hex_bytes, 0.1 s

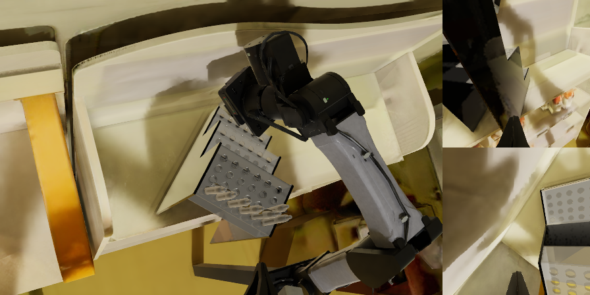R 236 771 265, -26 93 25, 68 37 -63, 0. L 316 820 -27, 13 20 97, 97 18 -17, 0. Camera 1025, 28 94 22, 96 -28 0

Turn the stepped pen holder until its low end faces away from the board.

78D81F89F7C17C47CAFFF80E7F58918327F47F4FFF
